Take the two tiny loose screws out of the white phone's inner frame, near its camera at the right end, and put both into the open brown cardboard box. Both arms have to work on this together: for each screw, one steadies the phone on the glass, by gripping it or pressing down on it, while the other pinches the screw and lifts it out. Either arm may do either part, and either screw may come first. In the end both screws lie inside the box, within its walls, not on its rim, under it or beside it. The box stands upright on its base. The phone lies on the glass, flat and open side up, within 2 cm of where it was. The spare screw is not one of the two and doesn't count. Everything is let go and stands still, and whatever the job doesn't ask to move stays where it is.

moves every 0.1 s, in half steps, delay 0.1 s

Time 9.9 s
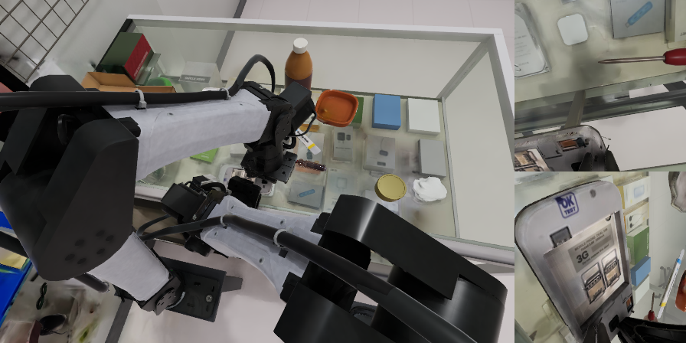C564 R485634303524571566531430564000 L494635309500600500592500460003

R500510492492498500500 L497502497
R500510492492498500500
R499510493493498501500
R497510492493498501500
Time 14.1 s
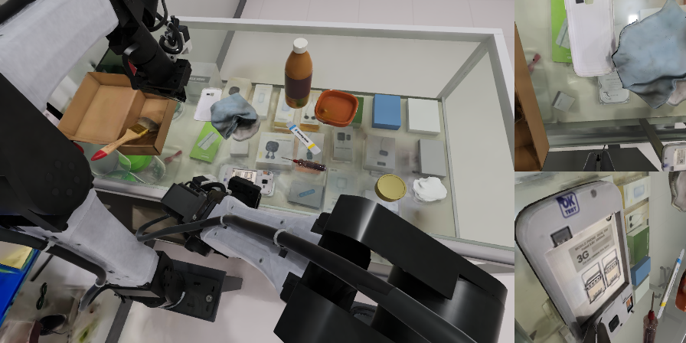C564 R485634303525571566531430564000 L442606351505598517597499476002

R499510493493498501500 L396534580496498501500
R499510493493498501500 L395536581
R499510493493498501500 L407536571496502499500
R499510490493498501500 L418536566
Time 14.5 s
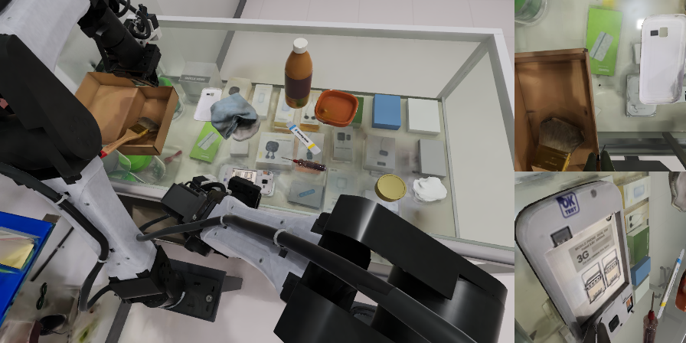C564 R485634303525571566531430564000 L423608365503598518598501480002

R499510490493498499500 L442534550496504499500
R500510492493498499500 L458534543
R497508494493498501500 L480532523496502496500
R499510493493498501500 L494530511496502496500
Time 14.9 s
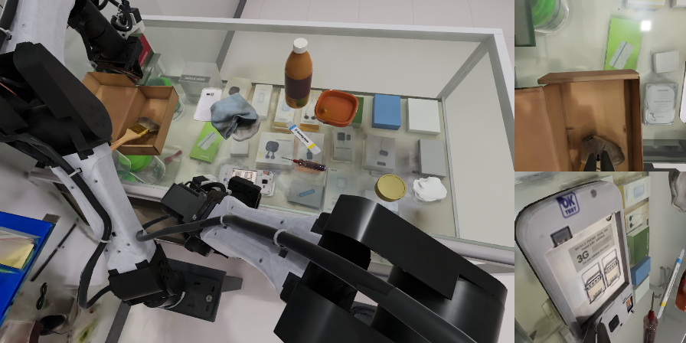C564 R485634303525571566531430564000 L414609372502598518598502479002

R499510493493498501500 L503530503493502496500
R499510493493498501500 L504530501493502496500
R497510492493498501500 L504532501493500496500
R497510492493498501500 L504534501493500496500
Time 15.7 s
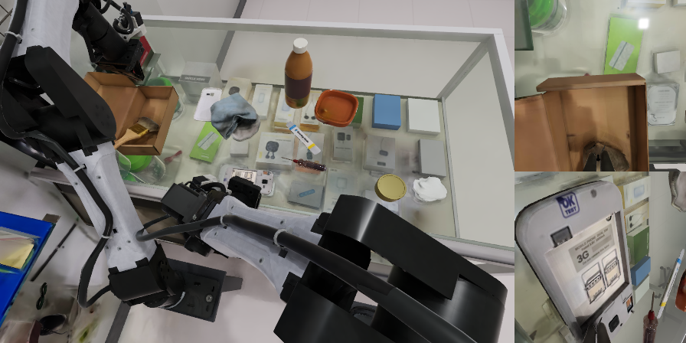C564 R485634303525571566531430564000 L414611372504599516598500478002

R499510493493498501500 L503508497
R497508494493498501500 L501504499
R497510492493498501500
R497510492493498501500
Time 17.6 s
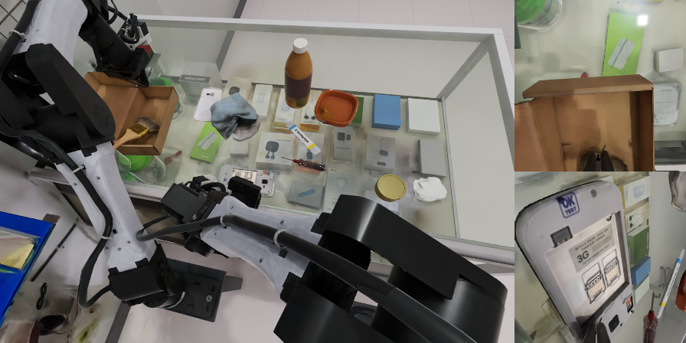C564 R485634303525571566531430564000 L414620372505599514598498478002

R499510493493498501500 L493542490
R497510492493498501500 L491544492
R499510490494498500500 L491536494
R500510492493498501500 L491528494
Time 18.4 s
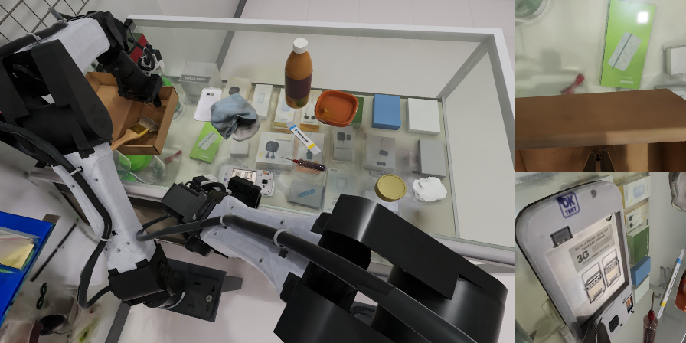C564 R485634303525571566531430564000 L414636370505599513598498478002

R497508494493498501500 L490486501
R499510493493498501500 L490484501
R497510492493498501500 L490484501
R497510492493498501500 L492484503
R499510493493498501500 L493484501
R499510493493498501500 L494486503
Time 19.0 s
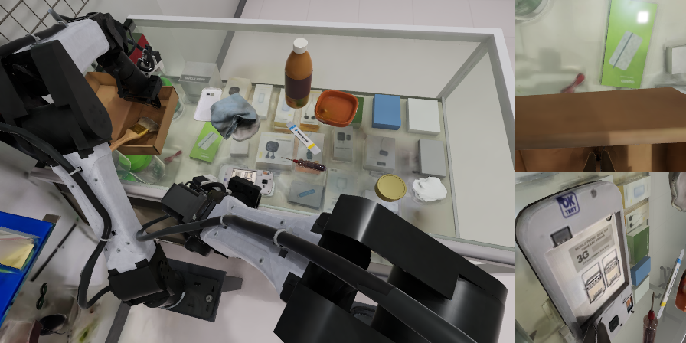C564 R485634303525571566531430564000 L413635370505599513598498479002

R500510492494498500500 L497490503
R499510490493498499500 L499496501
R500510492492498500500
R499510493493498501500
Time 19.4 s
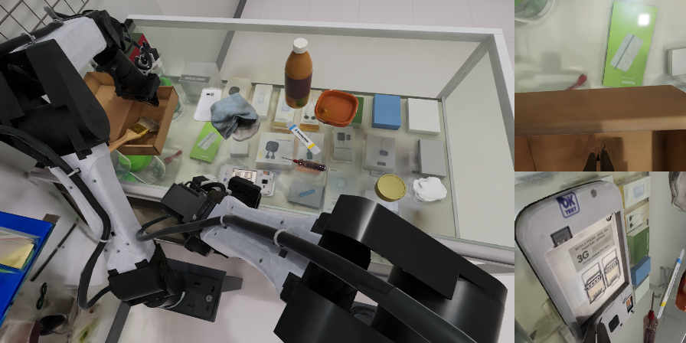C564 R485634303525571566531430564000 L413634370505599514598499479002

R497510494493498501500 L500500500501500501514
R499510493493498501500 L501500501501500501509
R499510493493498501500
R497510492493498501500
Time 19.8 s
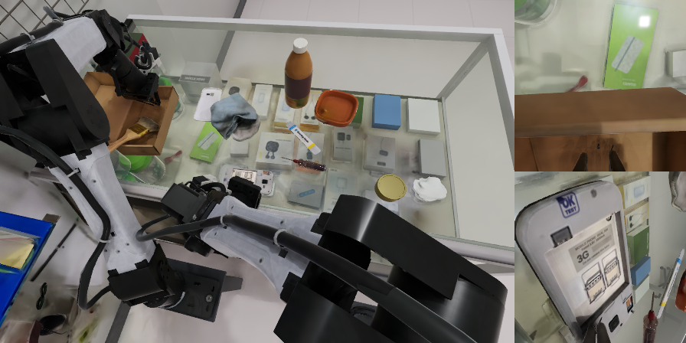C564 R485634303525571566531430564000 L413634370504599515598499479011

R499510490493498501500
R500510492493498501500
R500510492493498499500
R500510492493498499500 L500482503504500501500
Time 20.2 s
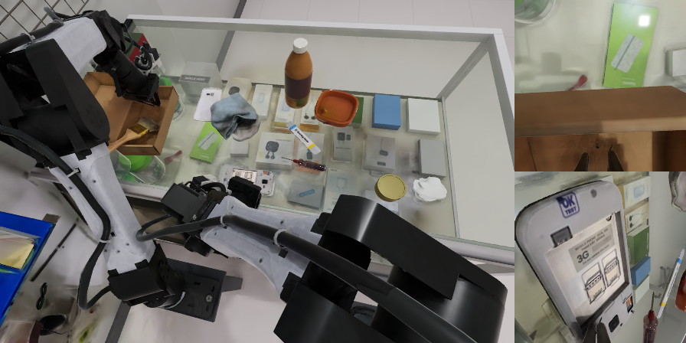C564 R485634303525571566531430564000 L413634370504599515598499479011

R499510493493498501500 L499462507509500503500
R497510494493498501500 L497432511516500504500
R499510493493498501500 L496412513520500506500
R499510493493498501500 L513406493504500501500
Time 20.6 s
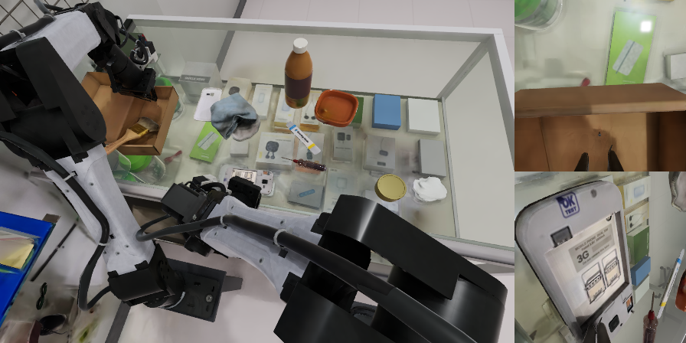C564 R485634303525571566531430564000 L413625371503598522598502479011

R499510493493498501500 L530408473489500497500
R499510490493498501500 L562430454487502496500
R499510490493498499500 L589448447496502499500
R500510492494498500500 L617470424494504500500
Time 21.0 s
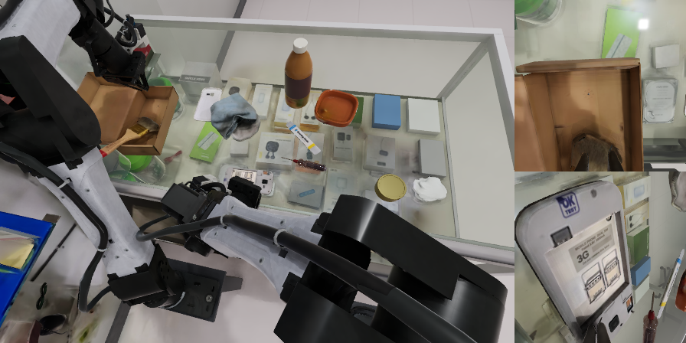C564 R485634303525571566531430564000 L420612363504599516598499479011

R499510493493498501500 L624482414493502501500
R499510493493498501500 L620494419494502503500
R500510492493498501500 L615502420492500503500
R500510492494498500500 L614506421490502504500
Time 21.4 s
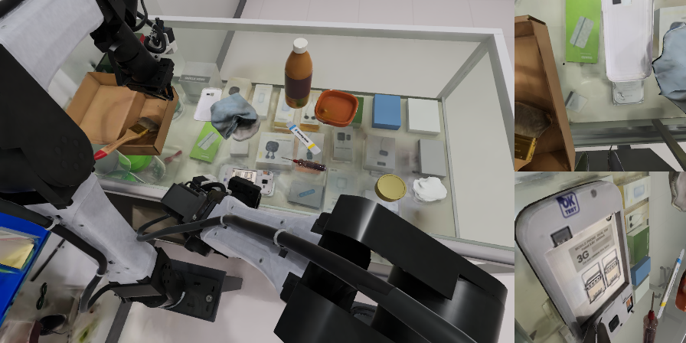C564 R485634303525571566531430564000 L441609348505599513596498473011

R500510492493498499500 L615506423490502504500
R500510492492498500500 L617508424490504504500
R499510493493498501500 L617510424489504506500
R497510494493498501500 L615518423487504507500
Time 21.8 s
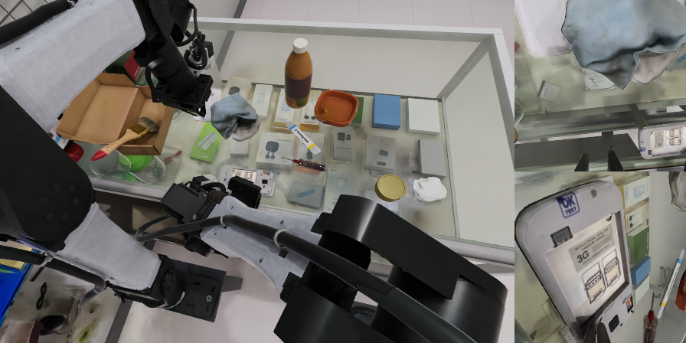C564 R485634303525571566531430564000 L463608335505599509594499466011

R499510493493498501500 L615524423486502509500
R499510493493498501500 L611538421486502509500
R497510492493498501500 L608550424486500509500
R499510490494498500500 L589568439487498507500
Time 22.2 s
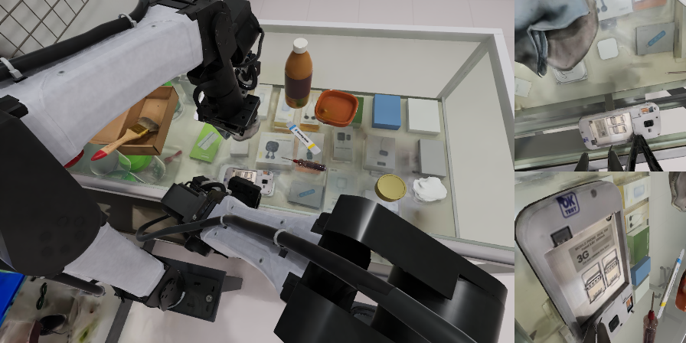C564 R485634303525571566531430564000 L483612322503600503591499459011

R500510492494498500500 L573580457490496507500
R501510493493498501500 L548582469487494510500
R501510493492500500500 L532578473487496510500
R500510492493498499500 L517554483492496509500
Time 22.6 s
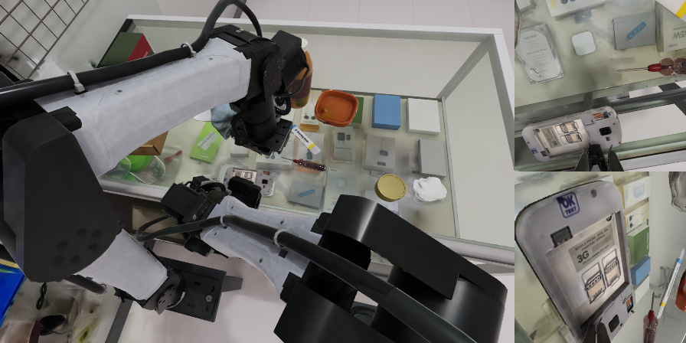C564 R485634303525571566531430564000 L494620316503600502591498459011

R496510493493498501500 L506538489492498509500
R497508494493498501500 L501530493493498507500
R497510494493498501500 L501528496493500507500
R496510493493498501500 L500528494493500507500
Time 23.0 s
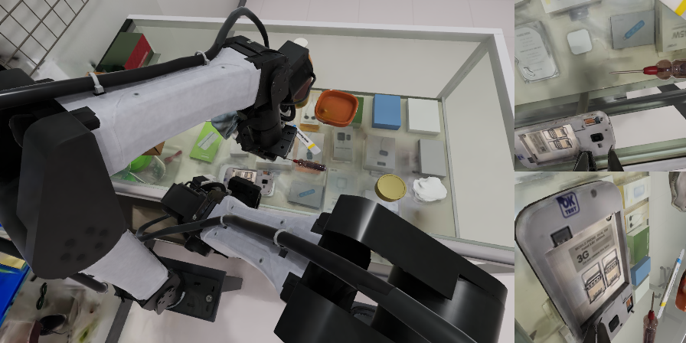C564 R485634303525571566531430564000 L495621316503600502592498460011

R497510492493498501500 L500528494493500507500
R497510492493498501500 L501522496494500506500
R499508493493498501500 L500512497
R499508493493498501500 L500504500
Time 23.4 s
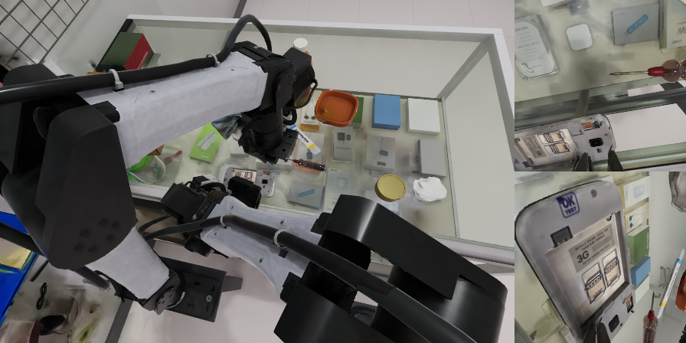C564 R485634303525571566531430564000 L495625315500600499592500460011

R499510493493498501500
R497510492493498501500
R497510492493498501500 L500516497
R497510492493498501500 L500530494504500499500
R499510493493498501500 L497528492
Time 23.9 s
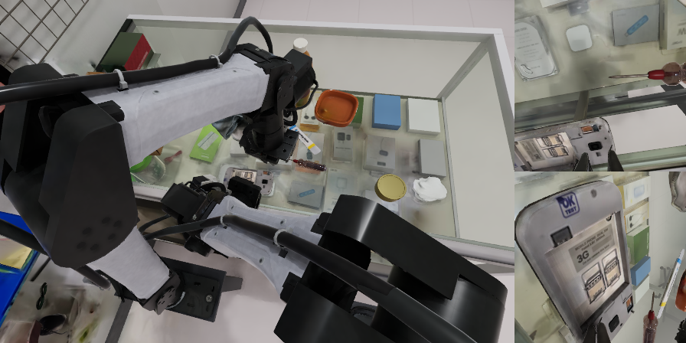C564 R485634303525571566531430564000 L495627315501600500592499460011

R499510493493498501500 L494526489
R499510493493498501500 L499522493503500497500
R499510490493498501500 L499522493
R499510490494498500500 L496516490
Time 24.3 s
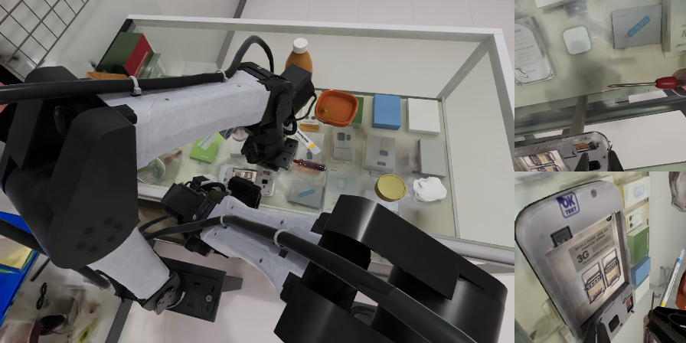C564 R485634303525571566531430564000 L495632314501600501592499460011

R500510492493498499500 L497510494
R500510492493498501500 L497510494500500500500
R500510494493500501500 L497510494499500501500
R499510493493498501500 L497512494497500503500
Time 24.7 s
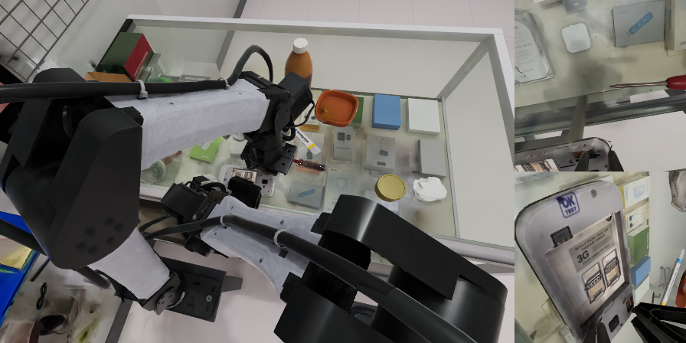C564 R485634303525571566531430564000 L494634313501600501592500460011

R499510493493498501500 L496516496496500504500
R499510493493498501500 L496512496
R500510492494498500500 L497506497
R499510490494498500500 L499506499
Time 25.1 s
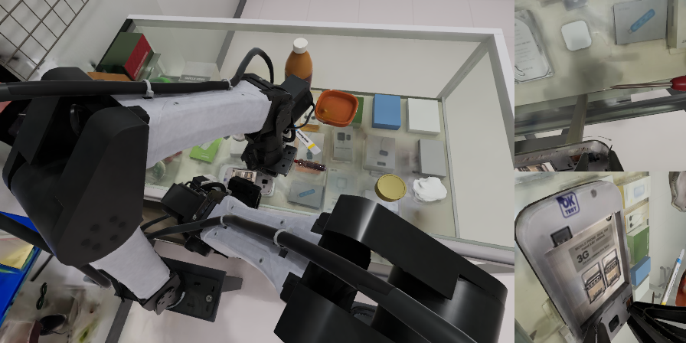C564 R485634303525571566531430564000 L494635312500600500592500460011

R500510492492498500500 L497508497
R501510493492498500500 L499508499
R499510493493498501500 L497506497
R496510493493498501500 L499506499
R497510492493498501500 L499506499
R499510493493498501500 L499506499499500501495
R499510493493498501500 L499506499499500501495
R497510492493498501500 L496506499499500501495
R499510490493498501500 L496506499
R500510492493498501500 L496506499
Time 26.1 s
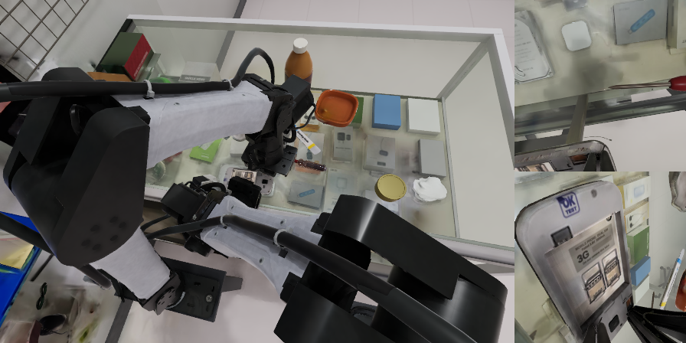C564 R485634303525571566531430564000 L494635312500600500592500460001

R500510492493498499500 L496506499
R500510492494498500500 L496506499
R499510493493498501500 L499502499499500499507
R499510493493498501500 L500496500
R500510492494498500500 L501488501503500497500
R500510492493498501500 L504478504506500494500
R500510492493498501500 L504466507508500491500
R500510492493498499500 L507452510513500487500
R500510492493498499500 L510436513517500483500
R499510493493498501500 L513422515521500481500
R497510494493498501500 L504422510517500483500
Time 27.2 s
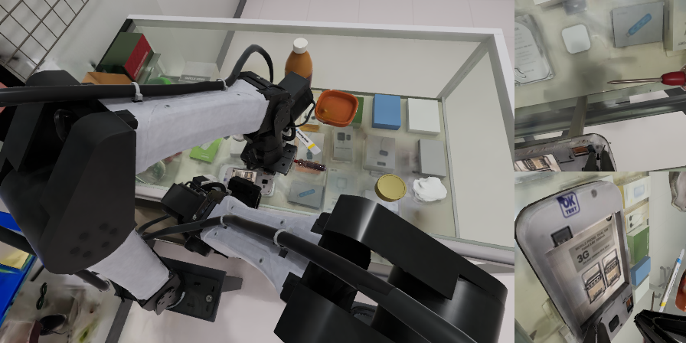C564 R485634303525571566531430564000 L495631313503600504592499460002

R499510493493498501500 L492426503511500489500
R499510493493498501500 L487434499508500491500
R499510493493498501500 L489438500508500491500
R500510492493498501500 L494448509508500491500
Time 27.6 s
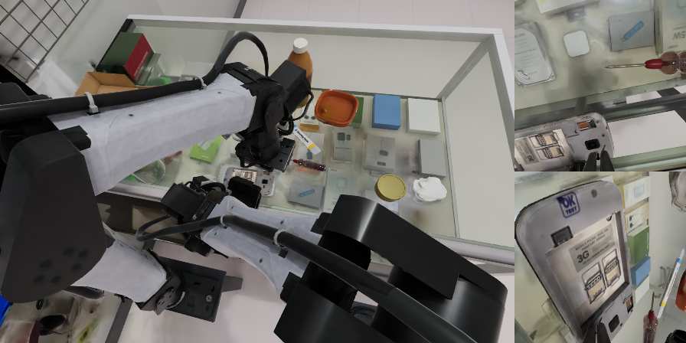C564 R485634303525571566531430564000 L494625312505600506592498460002

R499510490493498501500 L499456510508500491500
R499510490493498501500 L502460513508500491500
R500510492493498501500 L504460513508502491500
R500510492494498500500 L504460513508502491500
R500510492494498500500 L504460513510502490500
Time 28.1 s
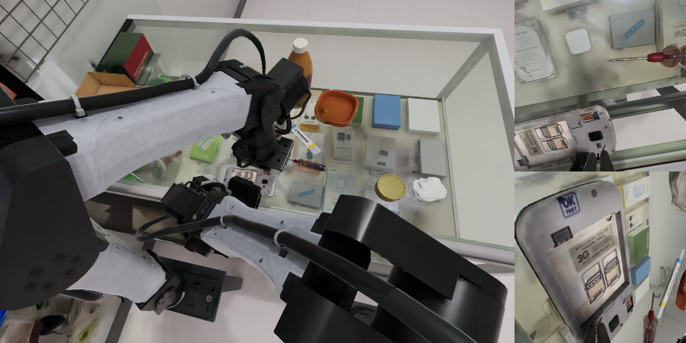C564 R485634303525571566531430564000 L493624312505600506592498460002

R500510492493498501500 L506464514510500490500
R501510493493500501500 L506476508506500494500
R500510492493498499500 L504490504
R499510493493498501500
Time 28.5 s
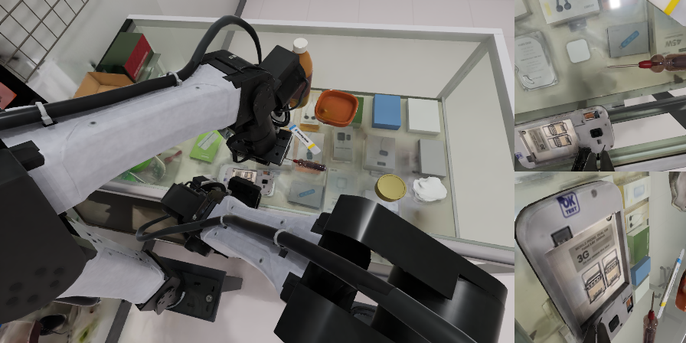C564 R485634303525571566531430564000 L494619314509599511592496460002

R497510494493498501500
R499510493493498501500
R499510493493498501500 L482494513
R500510492493498501500 L463484526
R499510490494498500500 L438470546
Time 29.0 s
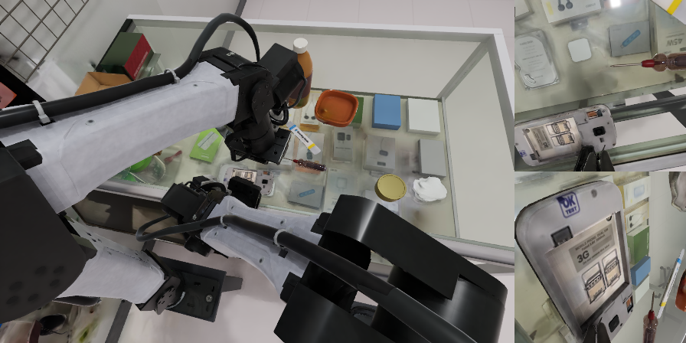C564 R485634303525571566531430564000 L491618315507599510592497461002

R499510490494498500500 L423460559501500499500
R500510492493498501500 L411454570
R501510493493500501500 L409454573501502499500
R501510493494500500500 L406462576503500500500
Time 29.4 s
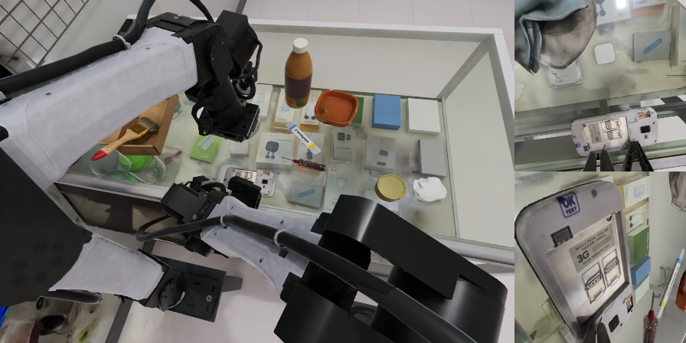C564 R485634303525571566531430564000 L475610327507599511594497466002

R499510493493498501500 L404478577500498503500
R499510493493498501500 L400504576496494504500
R499510493494498500500 L397520576496490504500
R500510492493498501500 L394528573494490503500
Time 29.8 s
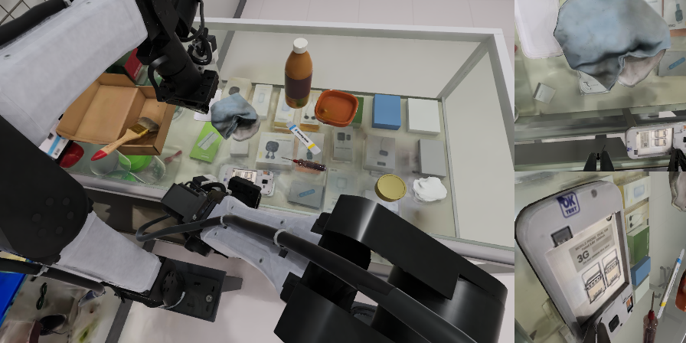C564 R485634303525571566531430564000 L456605341505599514597499474002

R500510492493498501500 L392530570496494501500
R500510492493498501500 L392530570496498501500
R500510492494498500500 L393530569
R500510492493498499500 L394532570496504499500
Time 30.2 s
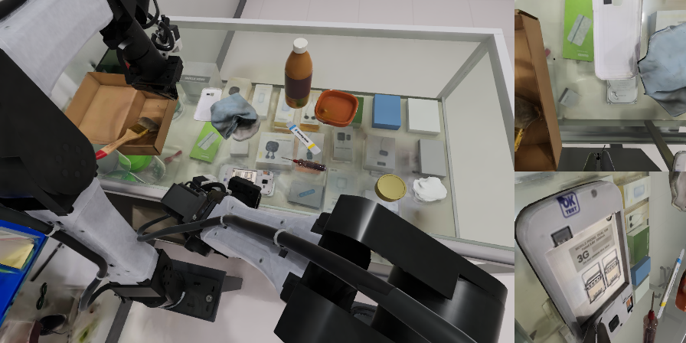C564 R485634303525571566531430564000 L436607353502599514598501481002

R500510492493498501500 L394532570496504499500
R499510493493498501500 L406532564496506499500
R499510493493498501500 L420532559496506499500
R500510492493498501500 L442530544497506497500
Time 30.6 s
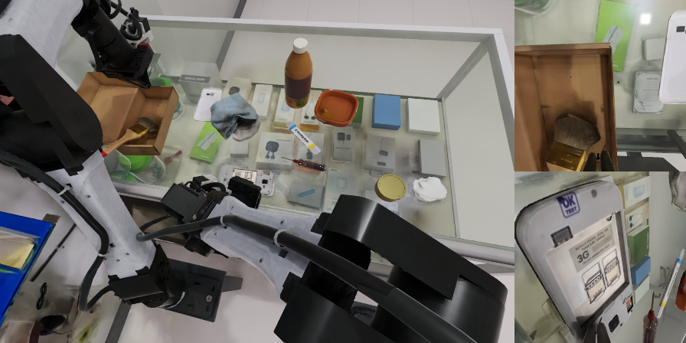C564 R485634303525571566531430564000 L418609364501599514598501482002

R500510492494498500500 L458530537497506497500
R500510492494498500500 L480526520496504496500
R500510492493498501500 L496526513496504496500
R501510493492500500500 L504526504496502496500
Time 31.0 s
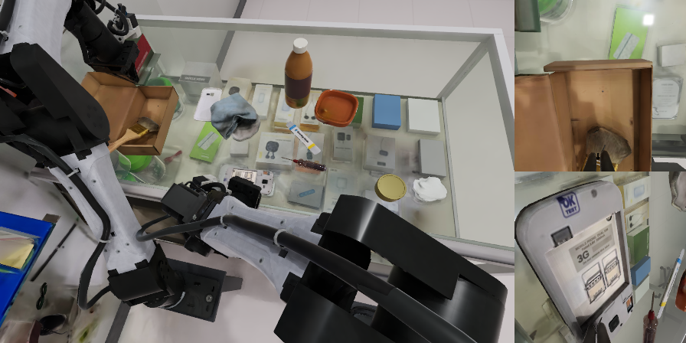C564 R485634303525571566531430564000 L412610369501599514598502481002

R500510492493498499500 L506526503496502496500
R497510494493498501500 L506526500494502494500
R497508494493498501500 L506526500494502494500
R499510493493498501500 L504524501
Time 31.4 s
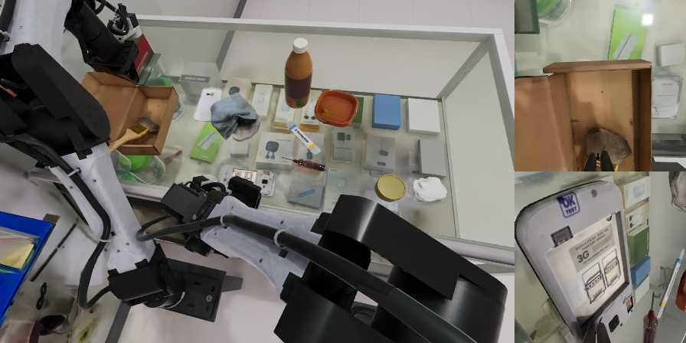C564 R485634303525571566531430564000 L412611369502599514598501480002

R496510493493498501500 L501518501
R497510492493498501500 L501508499
R497510492493498501500 L501504499
R499510493493498501500 L500504497
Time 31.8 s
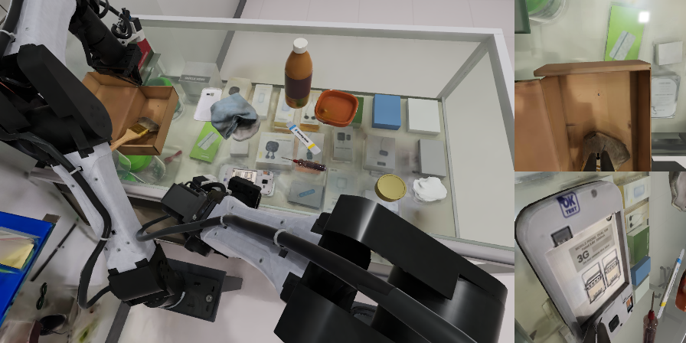C564 R485634303525571566531430564000 L412612369504599513598499479002

R499510493493498501500 L500504497
R499510493493498501500 L500504497
R497510492493498501500 L500504497
R499510490494498500500 L500504497
R499510490493498501500 L500504497
R501510493493498501500
R501510493494500500500
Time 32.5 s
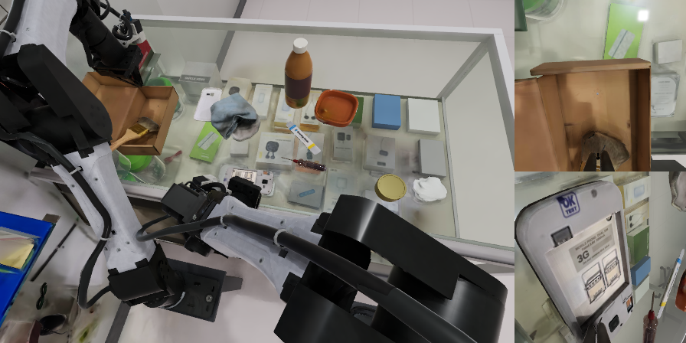C564 R485634303525571566531430564000 L413613368504599511598498480002

R500510492493498499500
R499510493493498501500 L499496501
R497510494493498501500
R499510493493498501500
R499510493493498501500
R499510493493498501500
R499510490493498501500
R496500493494498503500 L500512503
R494490494497498506500 L500526503
R491480497497498509500 L501546499499498501500
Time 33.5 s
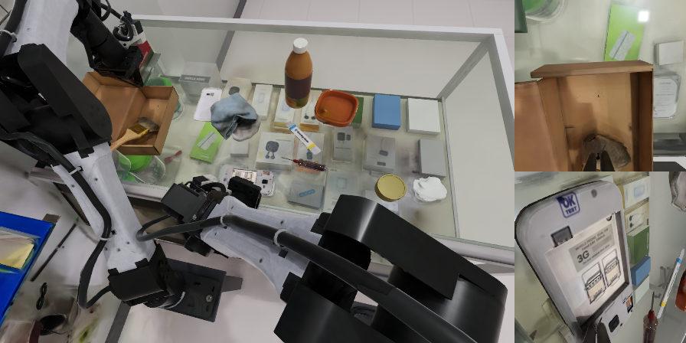C564 R485634303525571566531430564000 L412616369504599512598499480002

R490470499500498511500 L501550496
R489460500502498513500 L501548496
R487452504506500514500 L501542496
R487442510510500513500 L501530496
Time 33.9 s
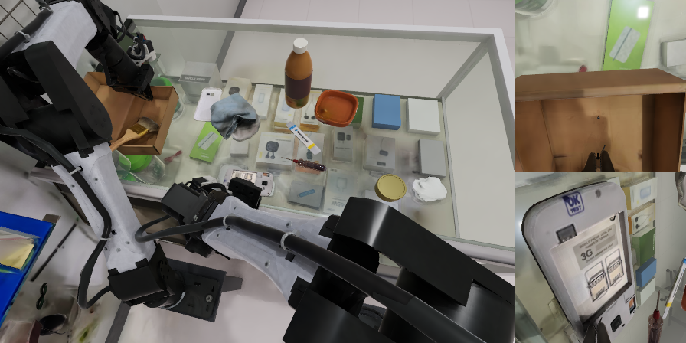C564 R485634301521575563533434567000 L412630369504599510598498480002

R489432514514500514500 L501520496
R490436516514502511500 L501506499
R492444517514502508500 L499498501506498503500
R493452518514502506500 L500488503506500503500
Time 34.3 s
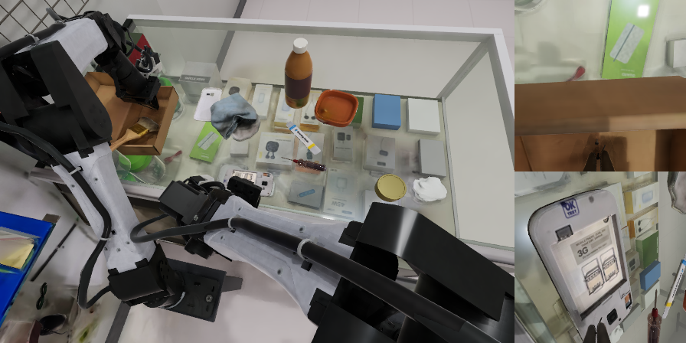C564 R484631301519576563535435568000 L413636368504599510598498480002

R493454518514502506500 L500482503
R492454517514502506500 L501480501
R492454517514502506500 L500480500
R493456518514502506500 L500480500
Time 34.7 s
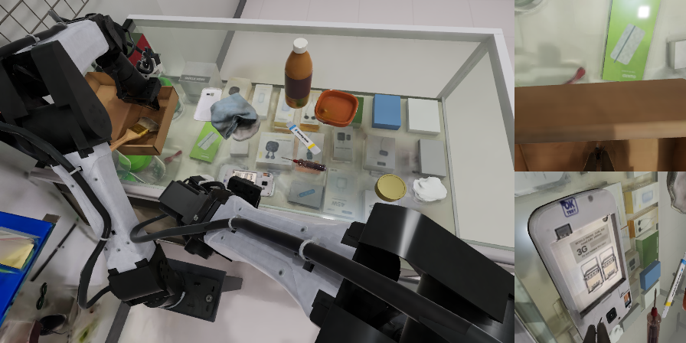C564 R484630301518575563535435567000 L412636368504599510598498480002

R494464517513502504500 L501480501
R493474513509502503500 L500482503
R494486509506500503500 L500482503
R496494504 L500484503
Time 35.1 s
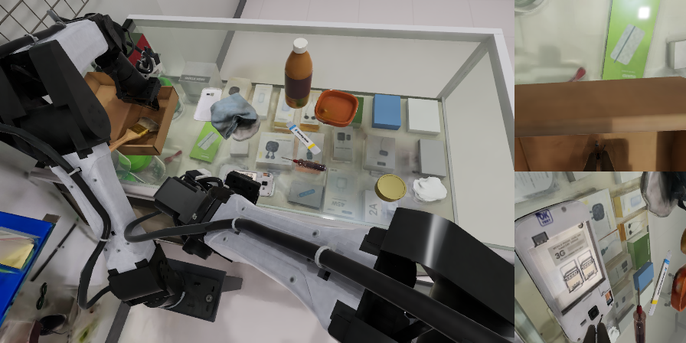C564 R483625303517572567537432564000 L413635368504599511598498480002

L500490503
hold
hold
hold
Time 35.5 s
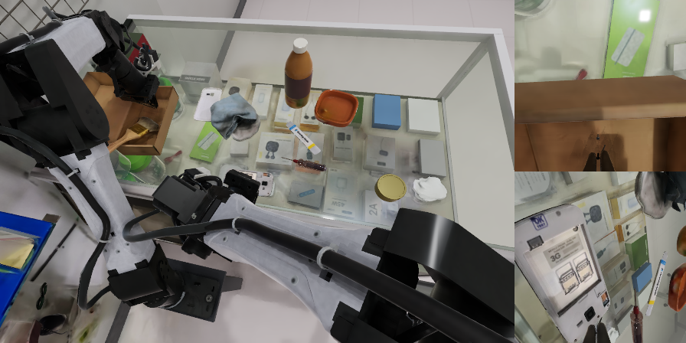C564 R483625303517572567537432563000 L412634368504599512598499480002

hold
R506498494499500499520 L500502500499498501514
R511494489499500499520 L500502500499498501509
R521488479499500499513 L497484503504498501500
